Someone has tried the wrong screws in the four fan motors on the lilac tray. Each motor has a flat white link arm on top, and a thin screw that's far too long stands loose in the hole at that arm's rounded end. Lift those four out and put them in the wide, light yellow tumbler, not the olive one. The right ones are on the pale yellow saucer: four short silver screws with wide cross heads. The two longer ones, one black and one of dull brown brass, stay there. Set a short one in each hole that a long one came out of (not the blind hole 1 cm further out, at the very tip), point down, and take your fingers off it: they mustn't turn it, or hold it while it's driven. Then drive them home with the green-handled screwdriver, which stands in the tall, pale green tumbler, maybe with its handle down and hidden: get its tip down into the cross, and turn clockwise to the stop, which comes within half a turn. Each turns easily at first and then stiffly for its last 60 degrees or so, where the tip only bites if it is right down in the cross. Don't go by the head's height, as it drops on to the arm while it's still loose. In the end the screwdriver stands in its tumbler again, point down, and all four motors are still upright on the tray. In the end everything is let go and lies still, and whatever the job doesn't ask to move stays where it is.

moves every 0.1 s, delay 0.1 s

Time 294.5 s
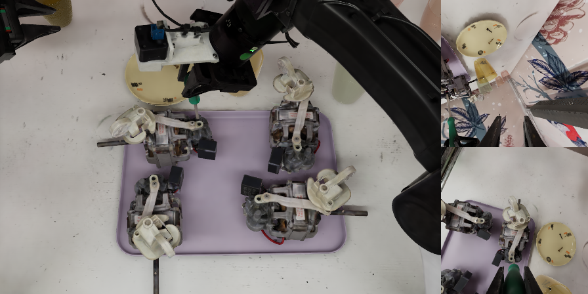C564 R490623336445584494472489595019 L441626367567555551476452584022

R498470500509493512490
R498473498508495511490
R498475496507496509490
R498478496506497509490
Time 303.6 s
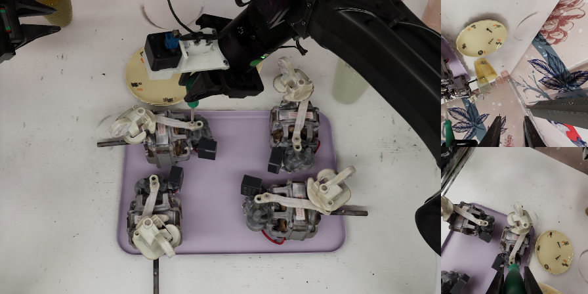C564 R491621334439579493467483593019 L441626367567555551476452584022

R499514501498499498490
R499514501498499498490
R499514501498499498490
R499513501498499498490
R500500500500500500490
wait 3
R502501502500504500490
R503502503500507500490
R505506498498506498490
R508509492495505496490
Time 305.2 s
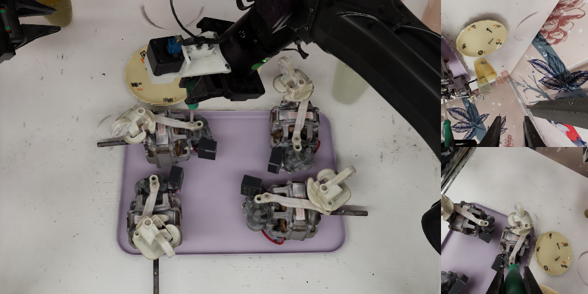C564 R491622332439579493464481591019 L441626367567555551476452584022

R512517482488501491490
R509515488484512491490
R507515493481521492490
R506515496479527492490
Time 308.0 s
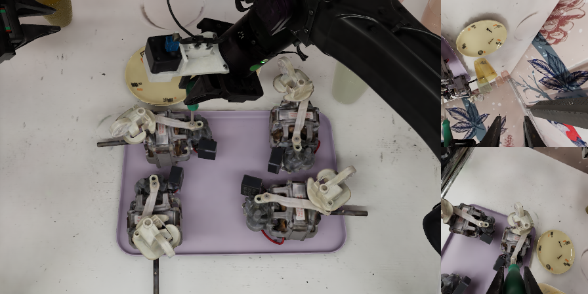C564 R491622333439579494469483594019 L441626367567555551476452584022

R511514510498510493490
R511514509498509493490
R511514507499508493490
R511514507499506493490
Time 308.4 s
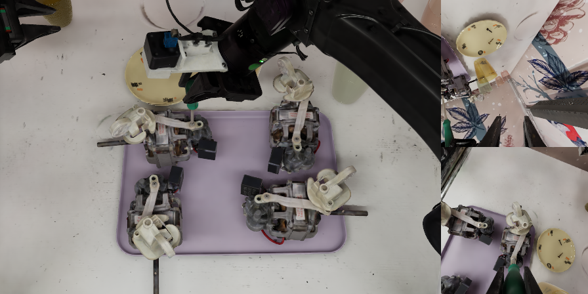C564 R490622334438579495473485595019 L441626367567555551476452584022

R512514506499506493490
R511514506499505493490
R512514506499505493490
R511514504500504493490
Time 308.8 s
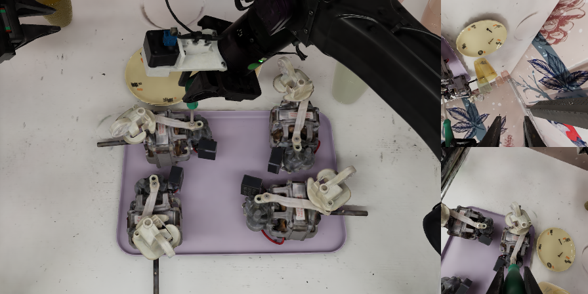C564 R490622334438579495474485595019 L441626367567555551476452584022

R510513504500504493490
R510513503500504493490
R510513504499503493490
R510513504500503493490
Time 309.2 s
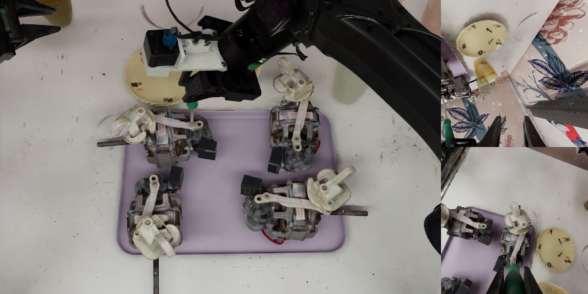C564 R490622334438579496475485596019 L441626367567555551476452584022

R513512510494503496490
R516511516488503498490
R515510516488512499490
R515511512491520499490
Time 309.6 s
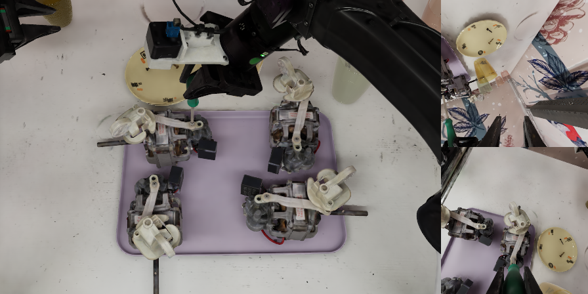C564 R491622336437577492476490597019 L441626367567555551476452584022

R512512508495526497490
R510511510497530496490
R510511511496532495490
R511512512497534494490
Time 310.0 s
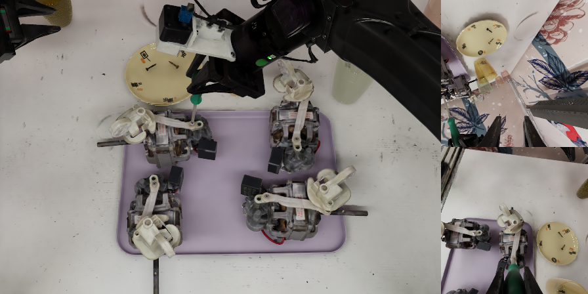C564 R492621338432573501496494600019 L441626367567555551476452584022

R511512512497534494490
R513512512497535495490
R515513512497535495490
R517514511496536495490
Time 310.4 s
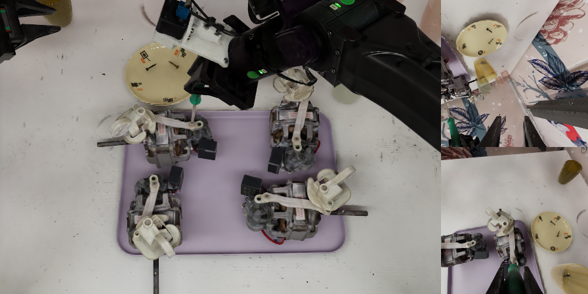C564 R492621338433573517522497598019 L441626367567555551476452584022

R518514510496536494490
R519515509496535494490
R520516508497534493490
R521516507497533493490
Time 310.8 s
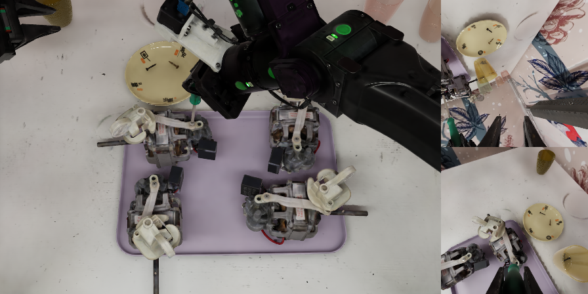C564 R493621339439572533548500588019 L441626367567555551476452584022

R522517506497533493490
R524517506497533493490
R525517505497533493490
R525517504497533492490
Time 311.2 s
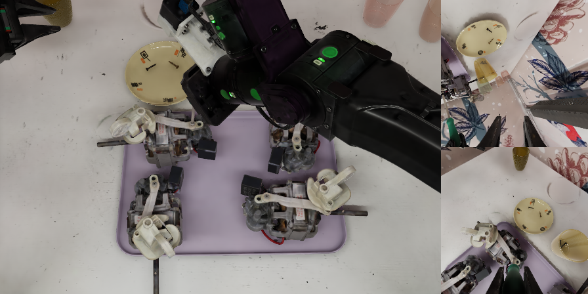C564 R493622339449573546569502572019 L441626367567555551476452584022

R525516503497532492490
R526515502497532492490
R526514502497531492490
R526513502497531492490
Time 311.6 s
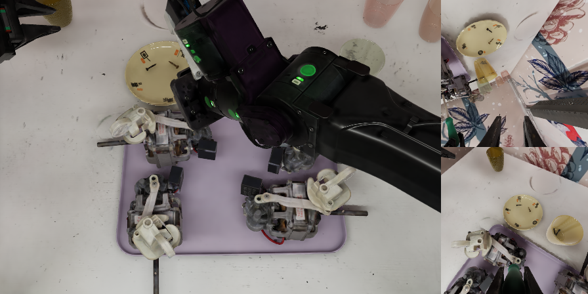C564 R494622339461572557585504552019 L441626367567555551476452584022

R526512501497531492490
R526511500497531491490
R527510499497531491490
R527509498497530491490
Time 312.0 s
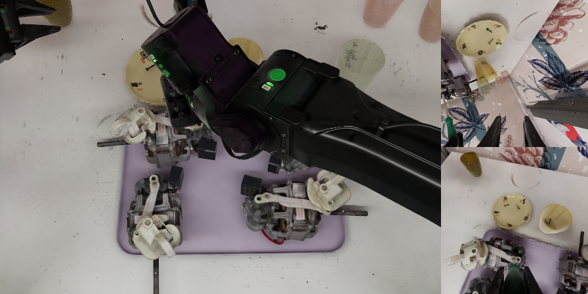C564 R494622339476573564596506528019 L441626367567555551476452584022

R526508497497529492490
R525507497497528492490
R524507497497525491490
R523506497497521491490
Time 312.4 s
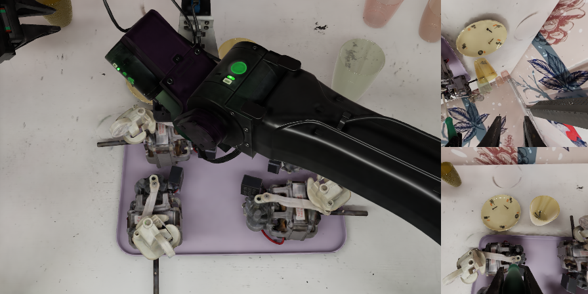C564 R495622339491574567600508504019 L441626367567555551476452584022

R520505497498516492490
R517504498498513492490
R515503499498510492490
R514503499498507492490
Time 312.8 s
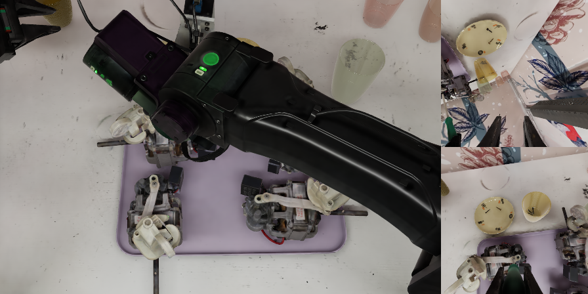C564 R495622339501575566599509489019 L441626367567555551476452584022

R515503499499505492490
R515503499499504493490
R515503499499503492490
R514503499499502492490
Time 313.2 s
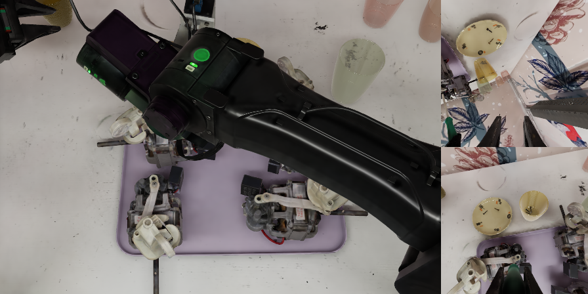C564 R495622339503575566598509485019 L441626367567555551476452584022

R514503499499501492490
R514503499499501492490
R514503499499501492490
R513503499499501492490
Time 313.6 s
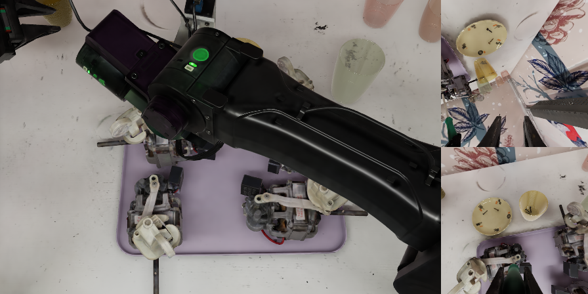C564 R495622339503575566598509485019 L441626367567555551476452584022

R512503499499501492490
R512503499499500493490
R511502498499500494490
R511502498499500494490
